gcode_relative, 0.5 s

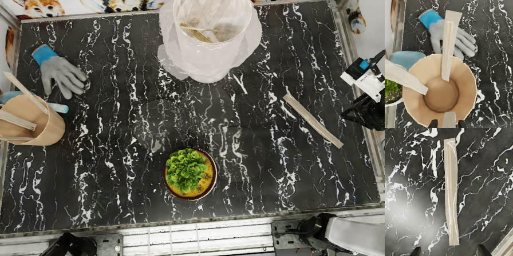R 298 -399 174, 23 21 -95, 62 -79 -3, 45. L 296 433 243, 71 -8 -70, -7 -100 4, 18. Camera 136 0 746, 24 -1 -97, -7 -100 -1

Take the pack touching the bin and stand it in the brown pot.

T1 G91 G1 X-0.4 Y0.1 Z0.0 A0.0 B0.0 C0.0 S44.6
T2 G91 G1 X-1.8 Y0.2 Z-22.8 A0.0 B-0.1 C0.1 S0.0
